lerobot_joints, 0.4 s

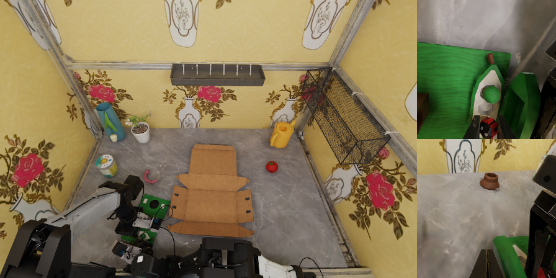R joints 85 134 73 43 25 -2, 123 274 45, 50 82 -30, 87 -47 17, 0. L joints -14 84 46 -62 7 86, 171 243 42, -20 -7 -98, -97 16 18, 16. Camera -68 -16 845, 66 -2 -75, -2 -100 1
{"right_j1.pos": 84.7, "right_j2.pos": 134.4, "right_j3.pos": 72.8, "right_j4.pos": 42.6, "right_j5.pos": 25.3, "right_j6.pos": -1.7, "right_grip.pos": 0, "left_j1.pos": -14.1, "left_j2.pos": 83.7, "left_j3.pos": 46.3, "left_j4.pos": -62.4, "left_j5.pos": 6.7, "left_j6.pos": 85.8, "left_grip.pos": 18}

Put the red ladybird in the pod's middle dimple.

{"right_j1.pos": 84.7, "right_j2.pos": 134.4, "right_j3.pos": 72.8, "right_j4.pos": 42.6, "right_j5.pos": 25.3, "right_j6.pos": -1.7, "right_grip.pos": 0, "left_j1.pos": -14.5, "left_j2.pos": 85.1, "left_j3.pos": 44.1, "left_j4.pos": -58.8, "left_j5.pos": 6.6, "left_j6.pos": 85.8, "left_grip.pos": 10}
